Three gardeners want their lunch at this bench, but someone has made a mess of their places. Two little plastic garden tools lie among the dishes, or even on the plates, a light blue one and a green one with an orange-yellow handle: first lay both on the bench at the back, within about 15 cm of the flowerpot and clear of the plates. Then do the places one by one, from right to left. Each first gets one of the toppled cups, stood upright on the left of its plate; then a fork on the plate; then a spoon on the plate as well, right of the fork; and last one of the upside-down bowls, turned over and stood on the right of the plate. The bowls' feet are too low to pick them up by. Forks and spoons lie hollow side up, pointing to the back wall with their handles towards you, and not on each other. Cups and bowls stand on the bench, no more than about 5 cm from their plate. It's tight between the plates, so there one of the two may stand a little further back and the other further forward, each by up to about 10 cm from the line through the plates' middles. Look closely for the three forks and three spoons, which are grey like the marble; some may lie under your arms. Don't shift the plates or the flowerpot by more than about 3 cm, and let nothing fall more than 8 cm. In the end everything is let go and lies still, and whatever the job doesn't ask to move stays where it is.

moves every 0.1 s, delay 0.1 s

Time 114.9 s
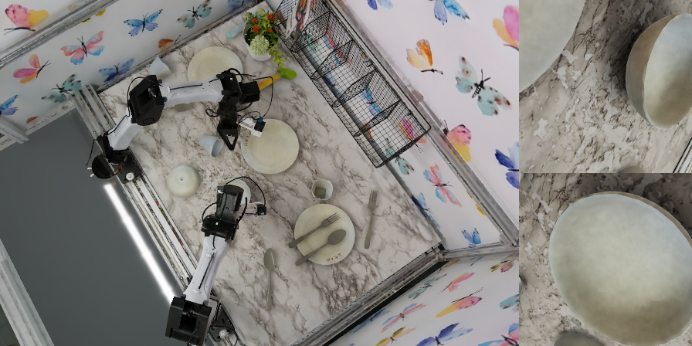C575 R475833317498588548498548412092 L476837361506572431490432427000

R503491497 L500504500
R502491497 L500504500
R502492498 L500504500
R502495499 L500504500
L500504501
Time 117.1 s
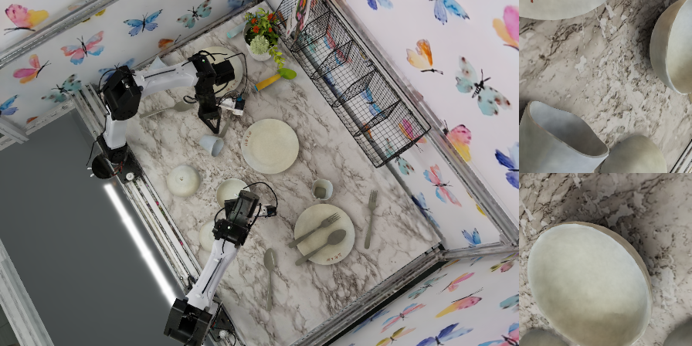C575 R482832309494590543518543411049 L460831376522575438502436424000

R495506490498484503500 L467477526511493491500
R493504494498489503500 L466478525512493492500
R492504497499493504500 L464480524512492493500
R493504499499495504500 L463481525512492493500
R493504499499496504500 L462483525512492494500
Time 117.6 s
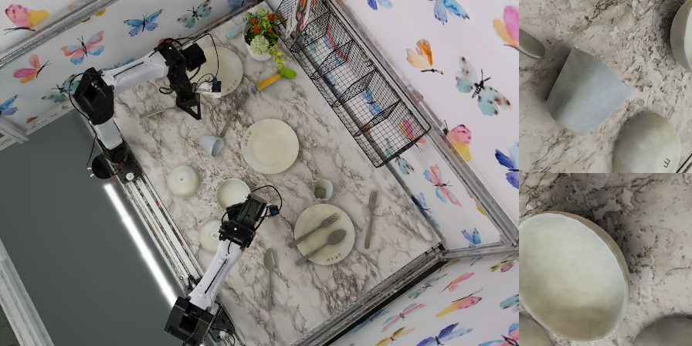C575 R483832307489591541528542414045 L445824388537578450511443419000

R494504499499497504500 L461485524512493495500
R495503499499498503500 L460485522512493496500
R497502499 L459486521512493497500
L461486519512493497500
L471489512510496498500
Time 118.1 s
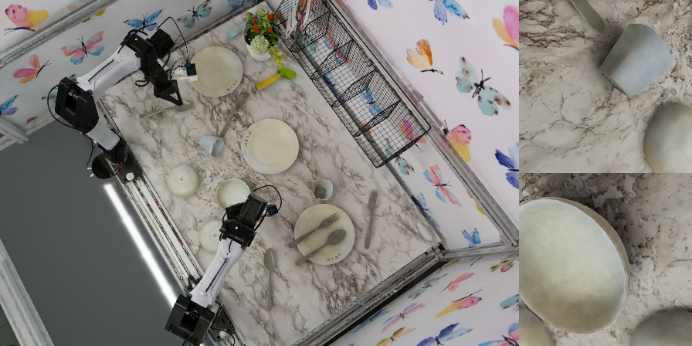C575 R481833307485591540529542414045 L431820397547581464521451416000

L476490510509497499500
L480491509508498500500
L480491509508497500500
L481491508508498500500
L485490506508499500500
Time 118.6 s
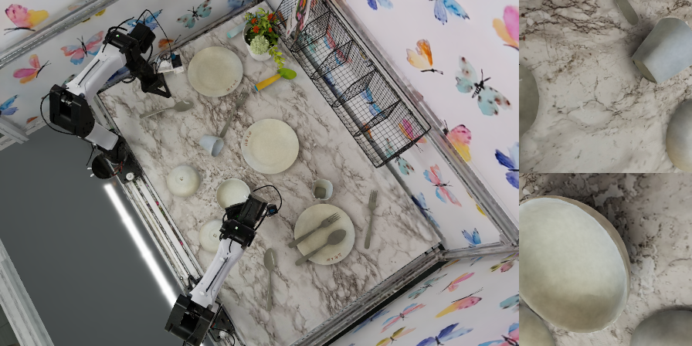C575 R481833307485591540529542414045 L423818403550582473527456414000

L487491504507499500500
L488491504507499500500
L489491504507499500500
L489491504506499500500
L489491503506499500500
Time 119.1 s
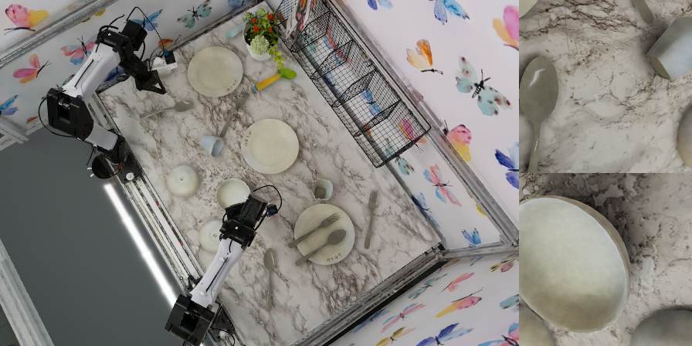C575 R481833307485591540529542414045 L420817405550583476529458414000

L492492502506500500500
L494492501506501500500
L496492499505502500500
L496492499505501500500
L496492499505501500500
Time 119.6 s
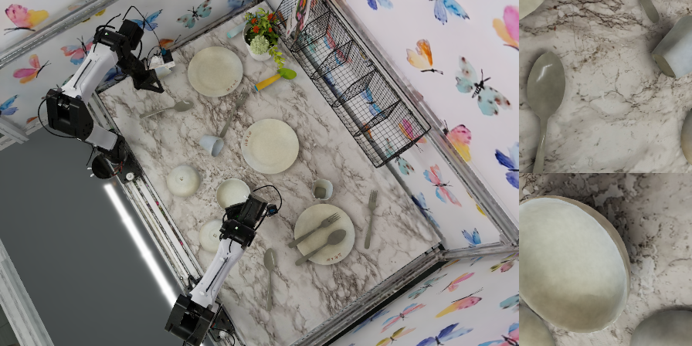C575 R481833307485591540529542414045 L419817405551583478530459414000

L497492500505501500500
L497493500504501500500
L498495501503501500500
L499497502
L500497502
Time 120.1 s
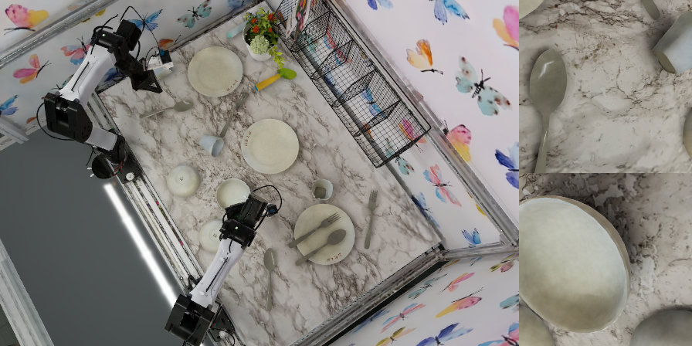C575 R481833307485591540529542414045 L418816405550584480529461413000

L501498502
L501498501
hold
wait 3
R498514505
R496528509
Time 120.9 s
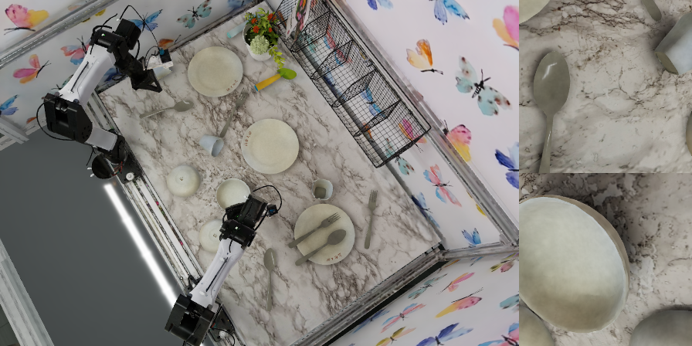C575 R481835307485591539528542414045 L418815405550584480529462412000

R495534511
R495535516
R497533522504500498500
R499523521505500497500
R500519519505500497500
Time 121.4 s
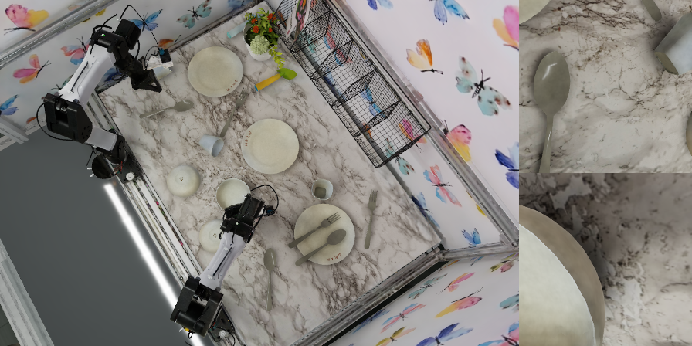C575 R478851309483592536527539412045 L418815405550584480529462412000

R501515518506500497500
R501514516505500497500
R499514513503500498500
R500507511503500498500
R500503510503500498500
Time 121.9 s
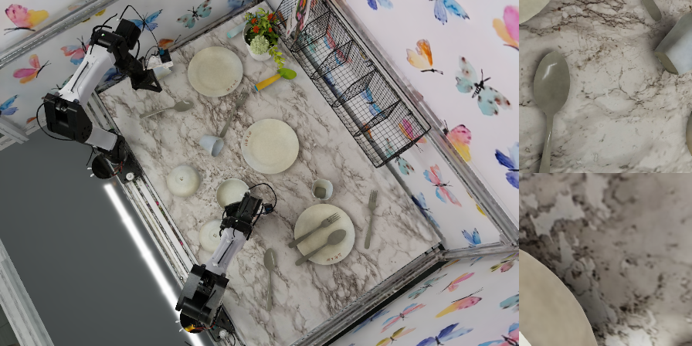C575 R478857312484591538527541413045 L418815405550584480529462412000

R500500508503499499492
R499500506502499499492
R498500504501499499484
R498500503501499499484
R498500503501499500484
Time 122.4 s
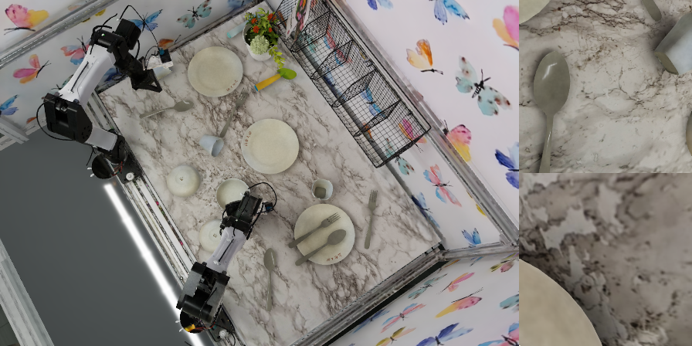C575 R479857313485591539527542413024 L418815405550584480529462412000

R498500503501499500485
R498499503501499500487
R498499502500499500490
R499500501500500500492
R499500500500500500495
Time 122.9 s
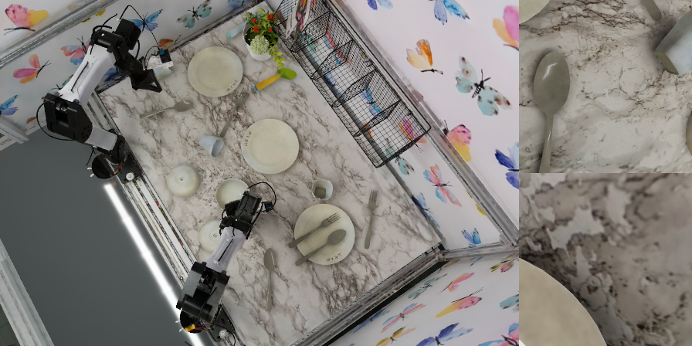C575 R479857314485590540528543414011 L418815405550584480529462412000

R499500500500500500495
R499492500
R500484500
R500468500
R501453501
R502455504
R502465506505500499490
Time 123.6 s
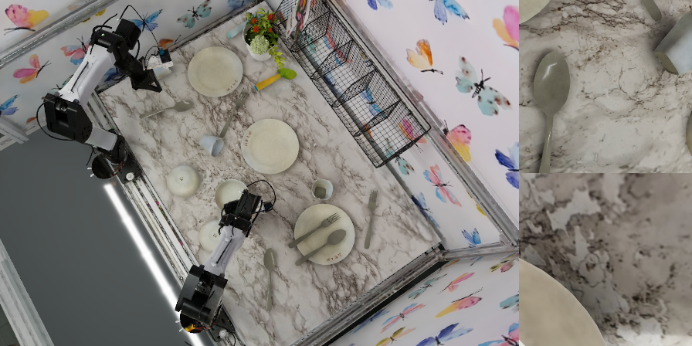C575 R478850313485592537528540412011 L418815405550584480529462412000

R501480503503500499490
R501487502
R502486505504500499490
R503485508505500499490
R504485508505500499490
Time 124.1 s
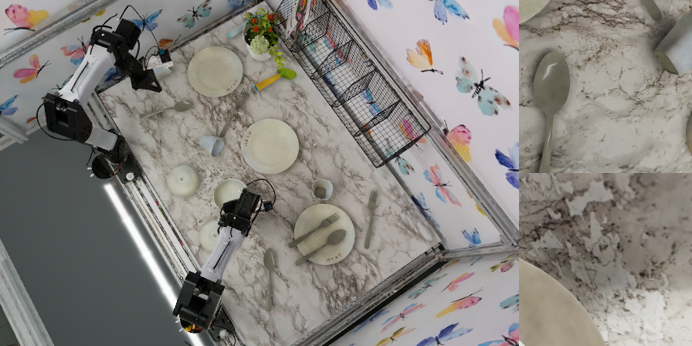C575 R478849312485592535528538412011 L418815405550584481529462412000

R503486508505500499490
R502491505504500499490
R500497502
hold
hold
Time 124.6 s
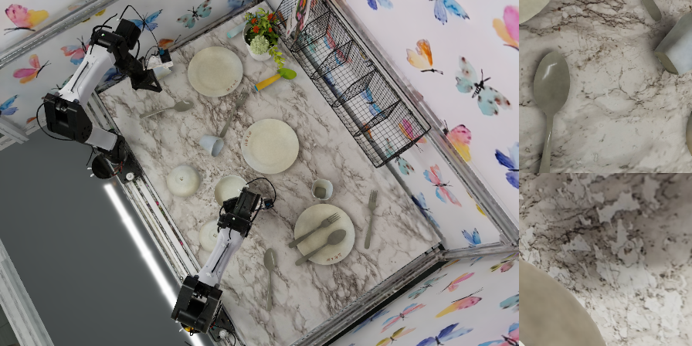C575 R479845314486591539528542414011 L418815405550584481529462412000

hold
hold
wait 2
R500502499
R499502498
R499503498
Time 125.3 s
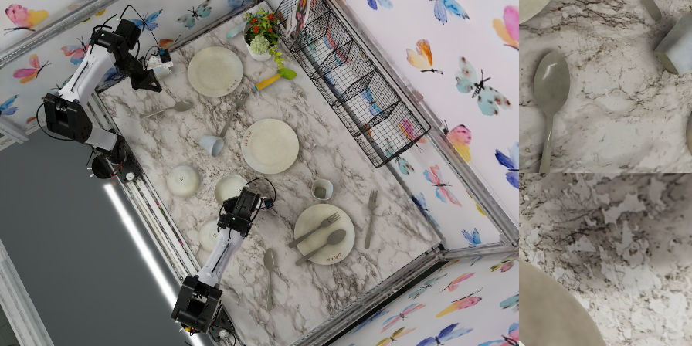C575 R479845314486590540528543414011 L418815405550584481529462412000

R499503498
R500502498
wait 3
R514498496499505500490
R528495493499509500490
R534493492499511500490
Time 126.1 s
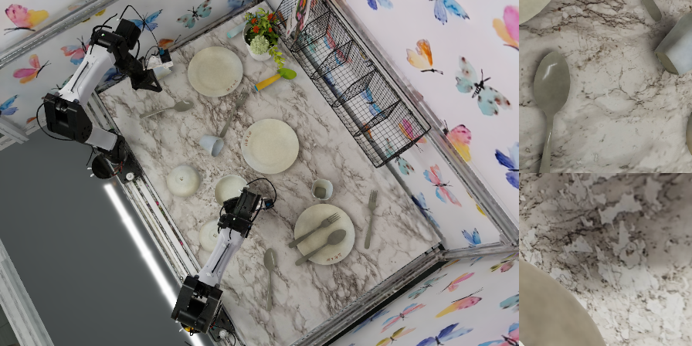C575 R481845313487591540525542413011 L418815405550584481529462412000

R538491490499513500490
R539490490499514499490
R540490488499515499490
R542492485499517500490
R542493482498519499490
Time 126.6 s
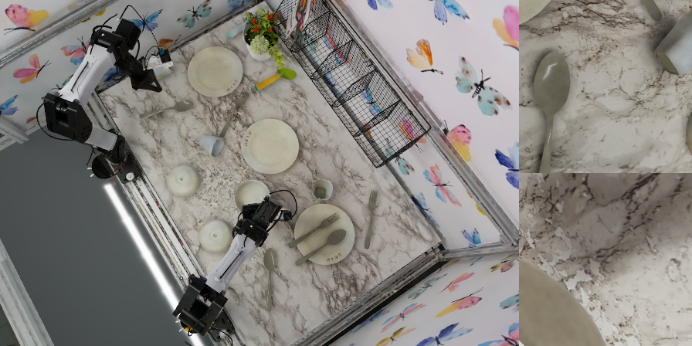C575 R496843307494591542507542410011 L418815405550584481529462412000

R536495485498517499490
R536496483498518499490
R538496481498520499490
R534496484498517499490
R536495483498518498490
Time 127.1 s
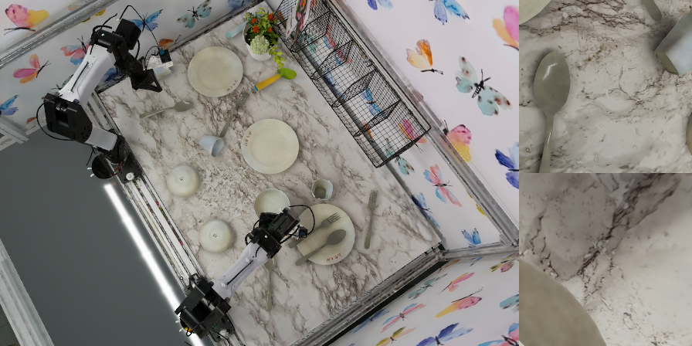C575 R510843299504591541485541410011 L418815405550584481529462412000

R538495481498519498490
R534497483498517499490
R537497480498519499490
R539497478498519498490
R537496479499518498490
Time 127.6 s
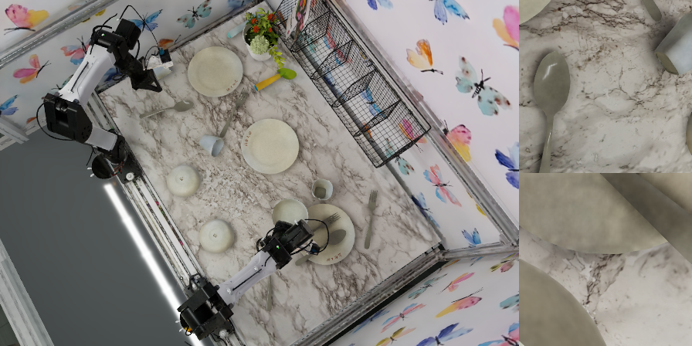C575 R522842291513591539464541416011 L418815405550584481529462412000

R540495476499518498490
R541494475499518498490
R543493474498518498490
R542494471498518498490
R540494469498517499490
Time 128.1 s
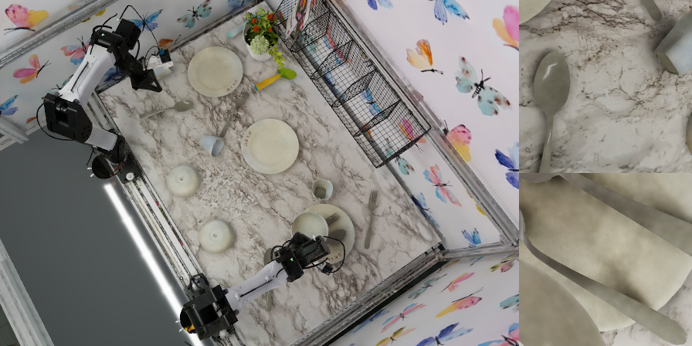C575 R535840282521591537448542426011 L418815405550584481529462412000

R538496466497517499490
R528497475497513500490
R526499475497513500490
R528499471497514500490
R532500466497516500490
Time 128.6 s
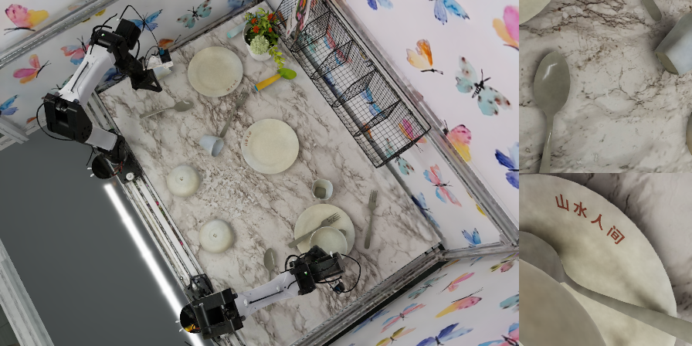C575 R545839271528591532436542436010 L418815405550584481529462412000

R527499472498513500490
R526501472497514500490
R527504470497515500490
R530506468498517500490
R533512465498520499490
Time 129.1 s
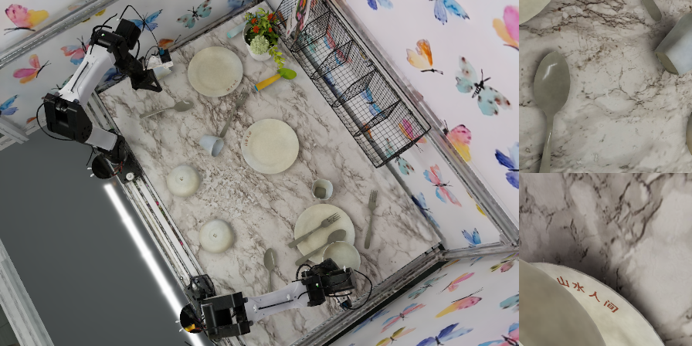C575 R554841260531591527425541449010 L418815405550584481529462412000

R534516466497522498490
R531514474497519497490
R527516482497516497490
R523515488498513496490
R521516490498511496490
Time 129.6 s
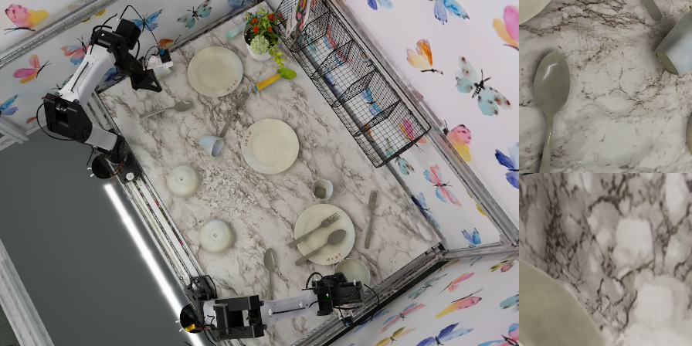C575 R561848252535592520415540465010 L418815405550584481529462412000

R517516491497509496490
R512516491497508498490
R508516491497506499490
R506515492497505499490
R505515492496504499490
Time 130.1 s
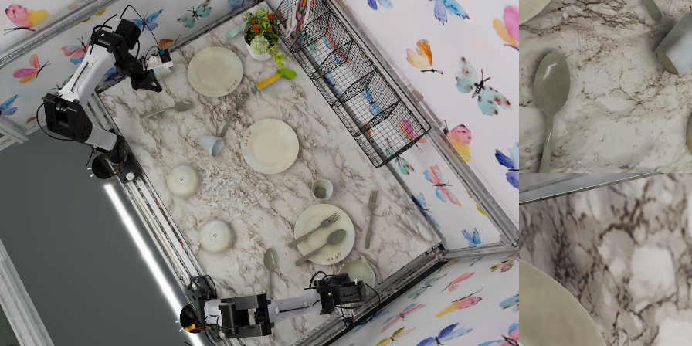C575 R565852252539590518415543470010 L418815405550584481529462412000

R504516492496503500490
R504516492496503500490
R504514493496503500490
R503512492496503500490
R503509492496503500490
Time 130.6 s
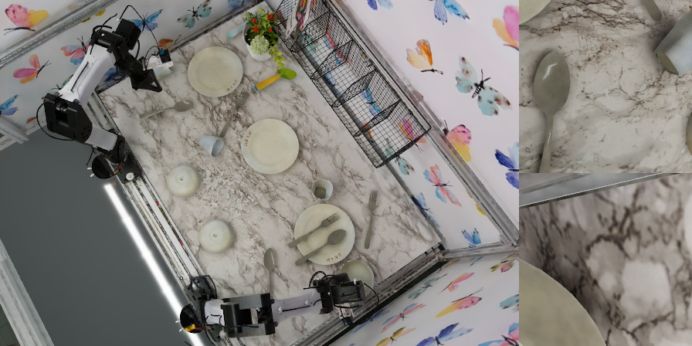C575 R565855251539590518414542471010 L418815405550584481529462412000

R503507492496503500490
R503507493496503500490
R502507493496502500490
R502507492496502500490
R502507493497502501490
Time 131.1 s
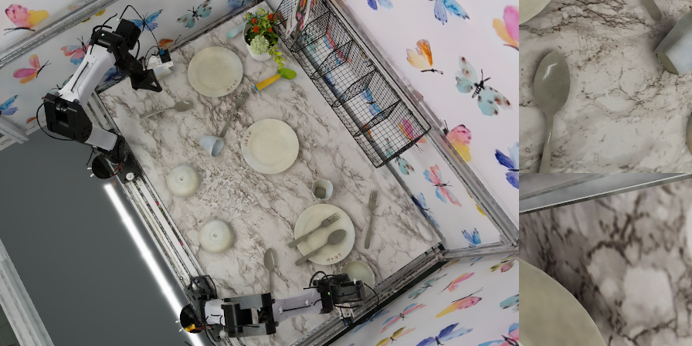C575 R565856251540590516414543471010 L418815405550584481529462412000

R501505495
R501502497
hold
hold
hold
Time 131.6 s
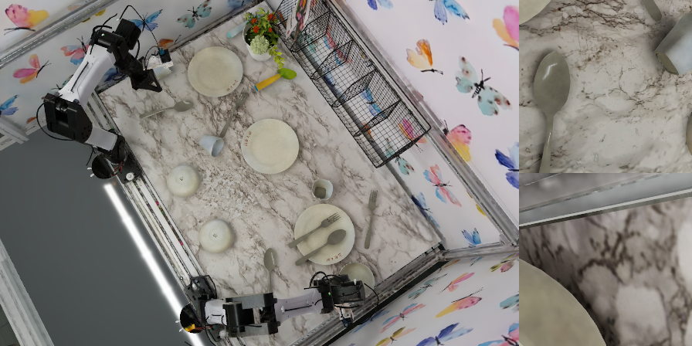C575 R566857250539591515414542471012 L418815405550584481529462412000

R500500499500500500520
R500500499500500500520
R500500499500500500517
hold
R498500501
R498500502
R494486500 L497505511500497506540
R490472499 L495510522501495512540
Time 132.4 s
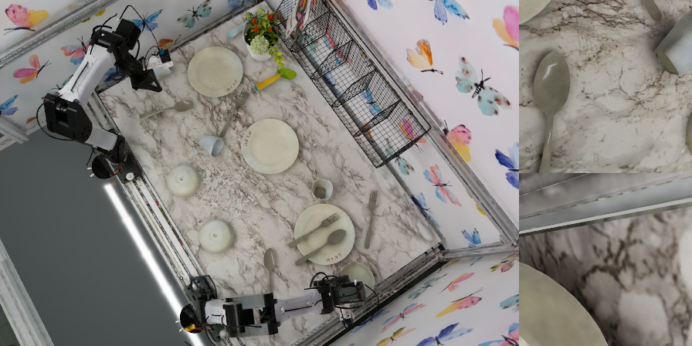C575 R566857249540591514414542471029 L418815405550584481529462412015

R490469498 L494511523501495513540
R487457499500498499500 L491516526501494516540
R483453499499495499500 L490517526501494517540
R479455500498494501500 L490517527502494518527
R473457502497491502500 L489518529503494519511
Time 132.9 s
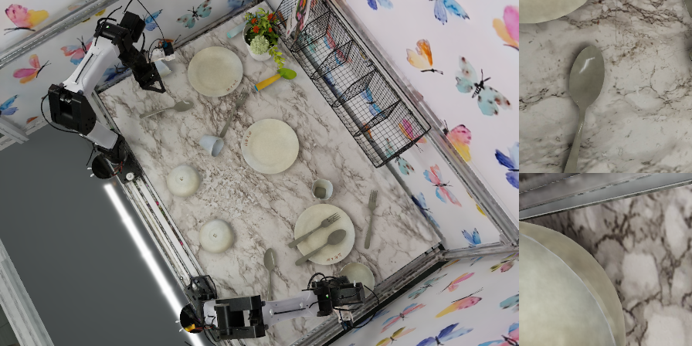C575 R562844248540591514414542470029 L417818415539591485540468414089

R467460503496488503500 L488518530503494519500
R463465504495487504500 L488517530504493519500
R459466507495485504500 L487517531504493519500
R457468509495483504500 L487518531505493520500
R457471507495484504500 L487517530505493519500
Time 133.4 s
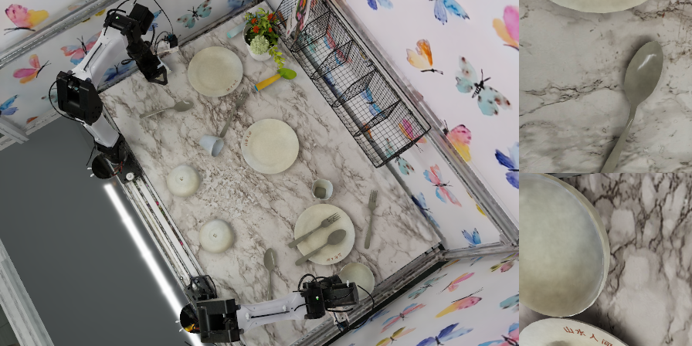C575 R552831249536592515418538457029 L415822425523597491551480417092

R455472507494483504500 L487517531505493519500
R453473506494482504500 L487517531506492519500
R454474506494482504500 L487516531506493519500
R452475503494482503500 L487516531507493519500
R453478502495483503500 L487516531507493519500
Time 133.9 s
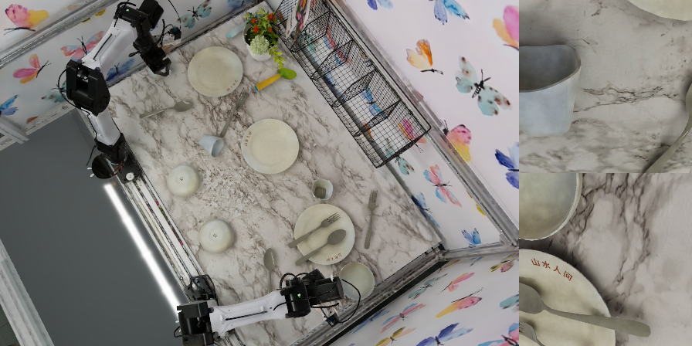C575 R537821252530594516427533440029 L412827435506600498560495420092

R454482501495484504500 L487515530507493518500
R463489500496487504500 L489512523505494515500
R467496500496488504500 L490509515504496511500
R470499499496489504500 L492506508503498508500
R470500499496490503500 L494505505502499507500
